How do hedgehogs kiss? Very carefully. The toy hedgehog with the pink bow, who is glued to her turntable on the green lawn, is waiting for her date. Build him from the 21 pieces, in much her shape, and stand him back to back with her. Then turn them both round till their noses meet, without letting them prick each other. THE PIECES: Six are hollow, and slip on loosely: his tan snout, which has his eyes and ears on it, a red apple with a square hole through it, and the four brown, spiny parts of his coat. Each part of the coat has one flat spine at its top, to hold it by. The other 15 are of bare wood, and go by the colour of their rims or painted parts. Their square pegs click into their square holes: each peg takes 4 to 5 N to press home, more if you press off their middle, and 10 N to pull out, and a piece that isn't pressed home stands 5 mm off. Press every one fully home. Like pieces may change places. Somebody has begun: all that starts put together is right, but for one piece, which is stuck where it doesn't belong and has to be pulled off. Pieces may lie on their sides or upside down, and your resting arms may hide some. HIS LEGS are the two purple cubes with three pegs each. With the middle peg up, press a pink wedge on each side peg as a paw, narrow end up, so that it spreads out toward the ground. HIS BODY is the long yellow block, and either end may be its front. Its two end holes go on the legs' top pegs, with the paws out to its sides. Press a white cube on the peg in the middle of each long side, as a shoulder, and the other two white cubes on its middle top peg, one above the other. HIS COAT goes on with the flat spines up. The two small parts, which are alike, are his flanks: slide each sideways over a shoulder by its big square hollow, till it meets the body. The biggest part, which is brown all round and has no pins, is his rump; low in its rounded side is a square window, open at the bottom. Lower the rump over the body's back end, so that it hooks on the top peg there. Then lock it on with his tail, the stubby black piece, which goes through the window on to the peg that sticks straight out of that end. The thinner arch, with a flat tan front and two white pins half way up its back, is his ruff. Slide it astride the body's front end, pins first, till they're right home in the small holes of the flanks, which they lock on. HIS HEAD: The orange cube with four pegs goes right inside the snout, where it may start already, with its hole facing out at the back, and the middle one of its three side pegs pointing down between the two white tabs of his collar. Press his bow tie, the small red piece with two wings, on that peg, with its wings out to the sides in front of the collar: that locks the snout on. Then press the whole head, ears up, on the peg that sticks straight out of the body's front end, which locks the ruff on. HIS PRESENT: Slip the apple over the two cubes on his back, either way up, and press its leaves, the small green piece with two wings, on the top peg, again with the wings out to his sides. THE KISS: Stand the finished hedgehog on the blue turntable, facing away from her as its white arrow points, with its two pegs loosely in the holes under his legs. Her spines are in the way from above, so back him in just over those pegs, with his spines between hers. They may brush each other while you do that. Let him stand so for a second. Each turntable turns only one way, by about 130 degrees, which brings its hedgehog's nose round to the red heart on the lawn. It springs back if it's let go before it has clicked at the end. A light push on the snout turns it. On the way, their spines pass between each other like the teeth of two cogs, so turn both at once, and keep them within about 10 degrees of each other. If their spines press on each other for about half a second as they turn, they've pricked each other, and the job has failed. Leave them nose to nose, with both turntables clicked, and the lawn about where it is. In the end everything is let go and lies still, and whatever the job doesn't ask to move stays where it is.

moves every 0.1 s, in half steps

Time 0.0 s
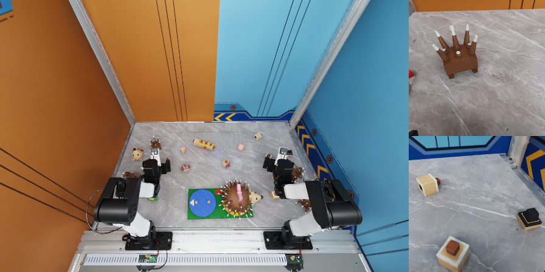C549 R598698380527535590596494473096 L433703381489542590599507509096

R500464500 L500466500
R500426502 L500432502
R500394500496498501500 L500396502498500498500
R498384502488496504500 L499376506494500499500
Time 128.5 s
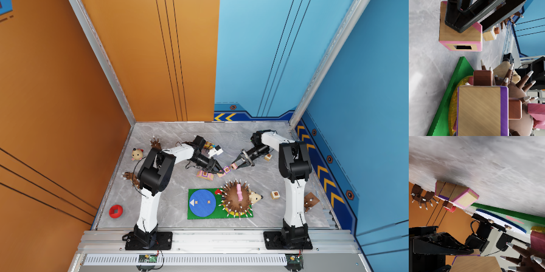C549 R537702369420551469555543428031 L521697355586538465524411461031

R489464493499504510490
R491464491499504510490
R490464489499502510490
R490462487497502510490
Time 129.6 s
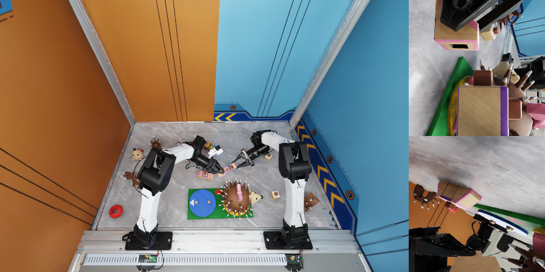C549 R537702369419551470554544428031 L521697355586538465523411461031

R492464487497502508490
R492464487497502508490
R492464487497502508490
R492464487497502508490
R492468489497502506490
R495478493
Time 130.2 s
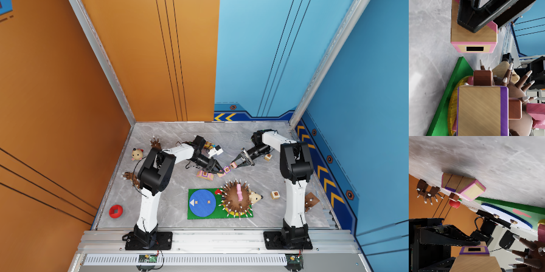C549 R536698368418549471552545428031 L521697355586538465523411461031

R495490495
R497500494
R497500496
R497500496
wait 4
R493500495
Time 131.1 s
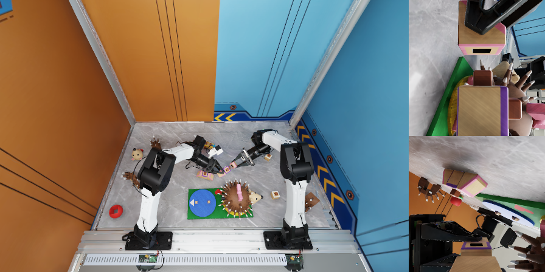C549 R536697368417548470552545427031 L521697355586538465523411461031

R489500491
R486500490
R487498496
R492498503506500501490
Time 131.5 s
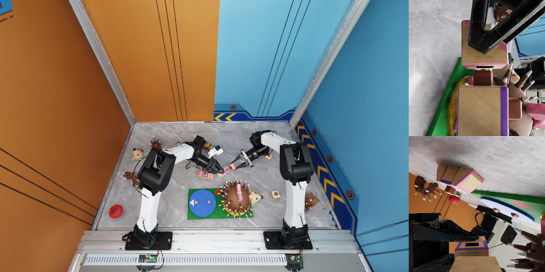C549 R534697365418547468552542426031 L521697355586538465523411461031

R497500508506500501490
R499502508506500501490
R501502508506500501490
R501502508506500501490
R501502508506500501490
R501502508506500501490
R501502508506500501490
R501502508
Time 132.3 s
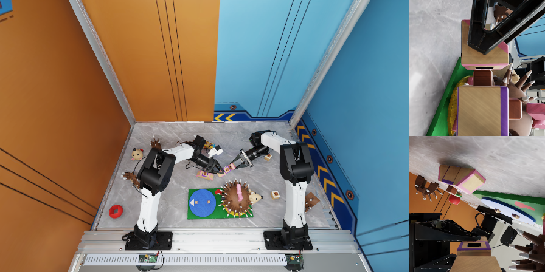C549 R534697366417547469552543427031 L521697355586538465523411461031

R501502506
hold
hold
hold
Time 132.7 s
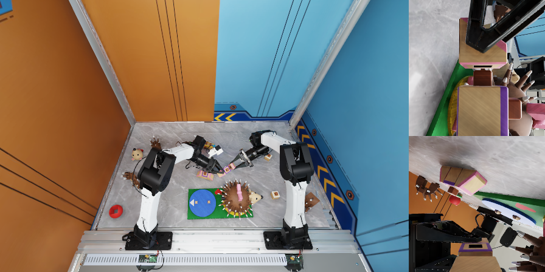C549 R534697366417547470552544427031 L521697355586538465523411461031

hold
R495500497
R491500493502496500490
R491500495
R489498495
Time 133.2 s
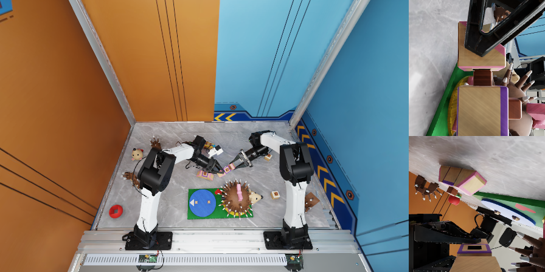C549 R533697366417547469553545428031 L521697355586538465523411461031

R491498495
R494498497
R493498495
R493498495
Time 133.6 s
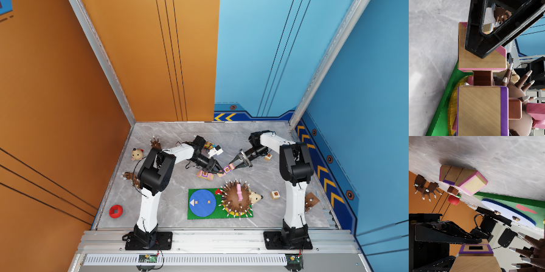C549 R533697366418548469553546428031 L521697355586538465523411461031

R495500495
R495500497
hold
hold
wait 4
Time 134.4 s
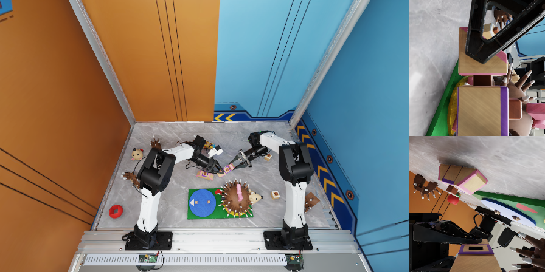C549 R532697365418548469553545429031 L521697355586538465523411461031

hold
hold
hold
R481494480494498503490 L510490513509500495490
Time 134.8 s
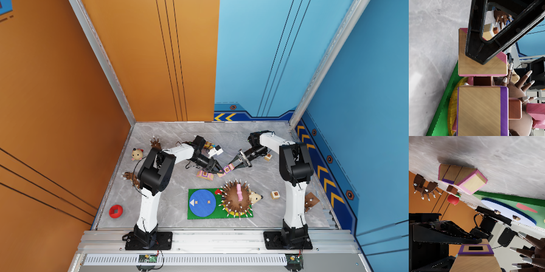C549 R532697365418548469553545428031 L521697355586538465523411461031

R463490463489496506490 L518480526519500489490
R457488453485496506490 L522472531524500487490
R453484448481494509490 L527466539532502482490
R457484451481492509490 L528466541534502481490
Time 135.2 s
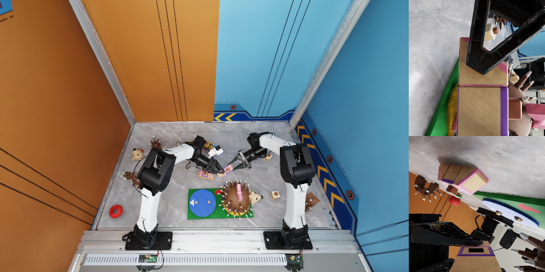C549 R531697364417548471552545427031 L521697355586538465523411461031

R457484453481490509490 L528466541534502481490
R457484453481490509490 L528466541534502481490
R457484453481490509490 L528466541534502481490
R471490468487492506490 L520476530524500487490
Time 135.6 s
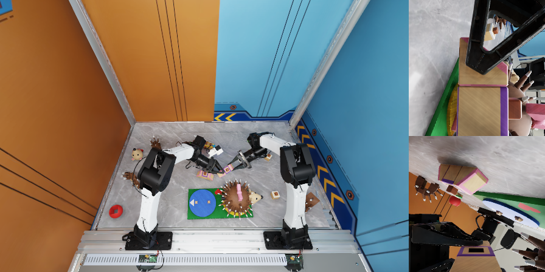C549 R531697364417548471552545427031 L521697355586538465523411461031

R483492480493494505490 L513482520517500492490
R486494484495494505490 L511486519515500492490
R493496493498496502490 L508490513509500495490
R500498500500498502490 L503496508506500497490
R503500504502498500490 L501498504502500500490
R507502509504498499490 L498500500500500502490
R510502513506500499490 L498504498498500502490
R510504513506500499490 L497504496
R505502507504498499490 L498502498
R498500502 L500502500
R496500499502496500490 L500502500500500500490
L500500500
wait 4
R498500500502498500526
R498500500500498500526
R498502500500498500522
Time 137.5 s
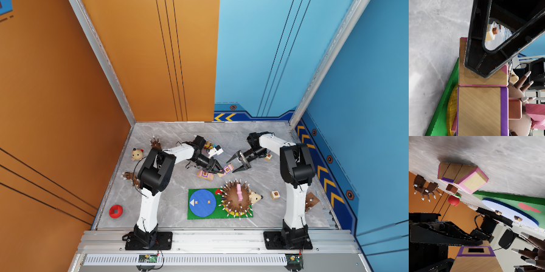C549 R531697364418548470553545428055 L521697355586537465523411461031

hold
R505504503
R505506503
R530496512498502498500 L499494496503490508490
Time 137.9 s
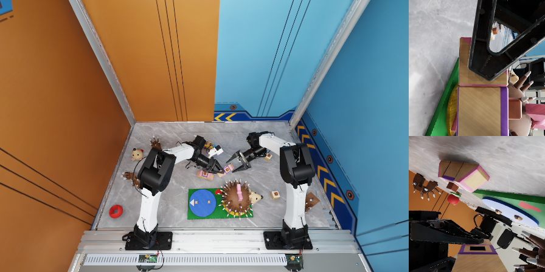C549 R530696364418548470553546429055 L521697355586537465523411461031

R557488521495504497500 L501484492506482513490
R567486521495504495500 L499478490506478515490
R577490520503504494500 L503456494513472518490
R574494508511498494500 L506448499517464522490
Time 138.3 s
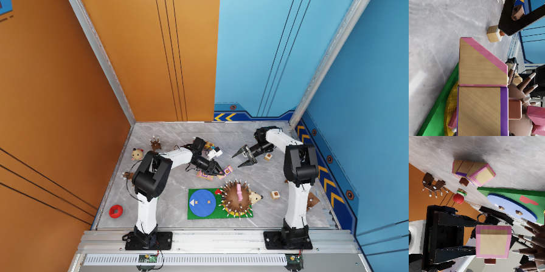C549 R538690368417549474551550430055 L521697353585543471532412464031

R546486494524494499500 L504452497518458526490
R520472485538494501500 L502456500516454528490
R495460475547494504500 L499460506516452528490
R480454474555496505500 L495464509514450528490
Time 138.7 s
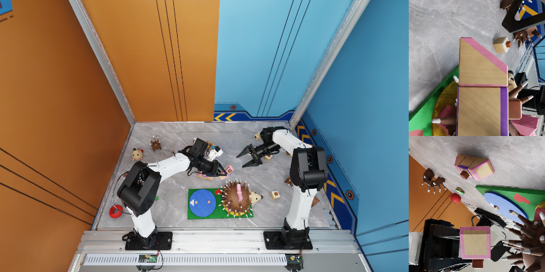C549 R542685365417551480552562441055 L523689349582557489550421465031

R469456482557496506500 L493466507514448530490
R466464488558496508500 L491464505514448530490
R469466496556500509500 L486466504514446530490
R472466500554500509500 L480468503512446531490
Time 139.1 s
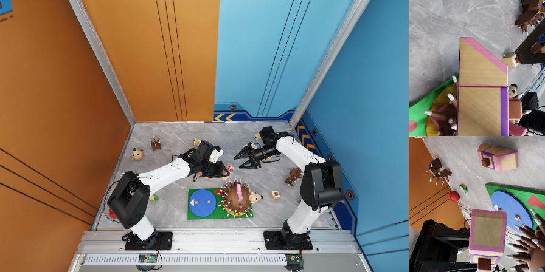C549 R536677358415552491552577464055 L524684346573568507567431472031

R472464500554502509500 L475462505514444532490
R472462502556502509500 L471454510516442532490
R483478510541504507500 L474448516520448526490
R493490523527506502500 L472452518519454520490
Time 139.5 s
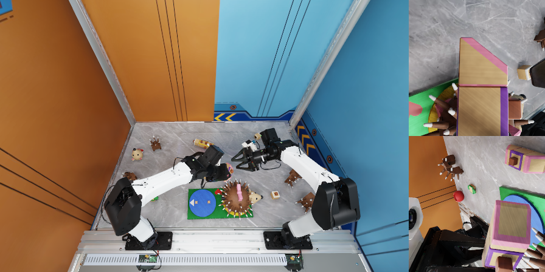C549 R532670354413549500548586484055 L524681343560577522580443483031

R500504530512508500500 L470460518516458516490
R503514526506508499500 L470462516514462514490
R503514522504506497500 L476462515514470510490
R505516520502506498500 L484468514511478505490
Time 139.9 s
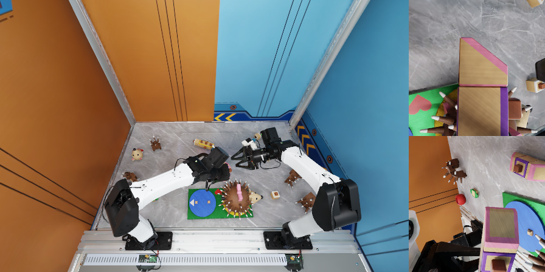C549 R532669356412548502548587486055 L523679343550581531586450491031

R504516518502506498500 L488476516508486501490
R504514518502506498500 L490480514508488501490
R504514518502506498500 L492480515510490499490
R504514518502506498500 L492478515510490499490
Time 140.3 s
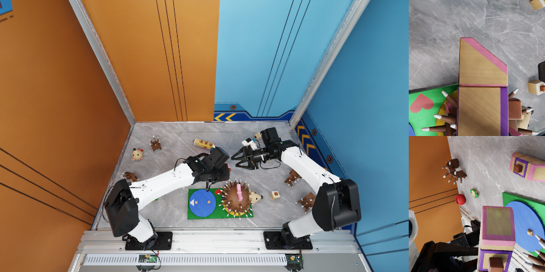C549 R532669356412548502548587486055 L522679343549581531587450493031

R504514518502506498500 L494478515510490499490
R504516518502506498500 L494478515510492499490
R504514516 L494478515510492499490
R504514512 L494478515510492499490
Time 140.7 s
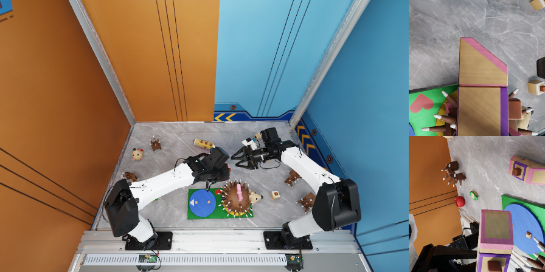C549 R532670357413549504548587487055 L522679343549581531587450493031

R501510510 L494478515510492499490
R501512510 L494478515510492499490
R503512508 L494478515510492499490
R503512508 L494478515510492499490
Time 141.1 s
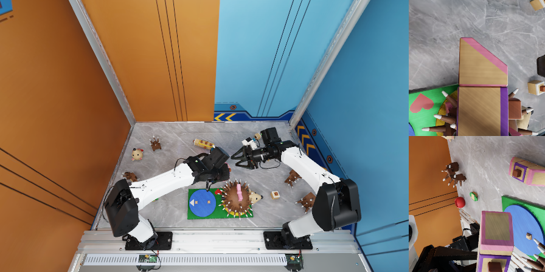C549 R532670357413549504548587487055 L522679343549581532587450493031

R503512508 L494478515510492499490
R503512508 L496480513510492499490
R503512508 L497482508508494497490
R501512508 L499484504506496497490
